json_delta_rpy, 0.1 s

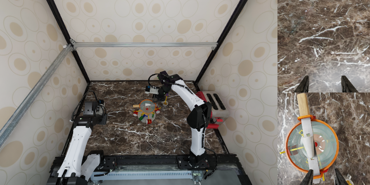R 381 -63 188, 3 45 -89, 99 -13 -3, 35. L 244 295 174, 53 -7 -85, -14 -99 0, 50. Camera -120 66 885, 63 -2 -77, -2 -100 1

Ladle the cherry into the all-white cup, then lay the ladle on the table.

{"right": {"position": {"x": 5.8, "y": -11.4, "z": -3.6}, "rotation": {"roll": 1.6, "pitch": 0.7, "yaw": -3.7}}, "left": {"position": {"x": 0.4, "y": 0.2, "z": 0.2}, "rotation": {"roll": 0.1, "pitch": -0.1, "yaw": 0.2}, "grip": 0.53}}
